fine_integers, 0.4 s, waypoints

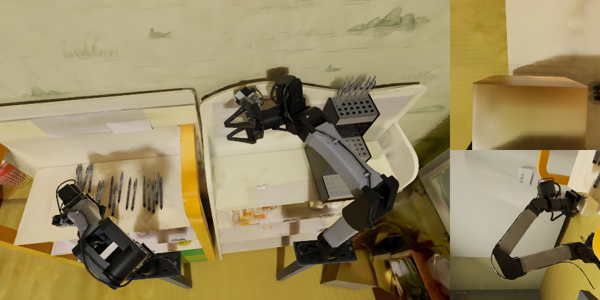R 276 7 400, -17 98 -12, 16 -9 -98, 84. L 139 507 56, 1 31 -95, 100 0 1, 61. Camera -139 44 976, 52 -3 -85, -8 -100 -2
27598,682,39953,-16720,-2647,229,8444,13901,50724,5555,-20601,-20555,-3303,6099

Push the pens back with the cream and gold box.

27597,694,39958,-16717,-2650,235,8434,13529,50133,3918,-20141,-20557,-3276,5032
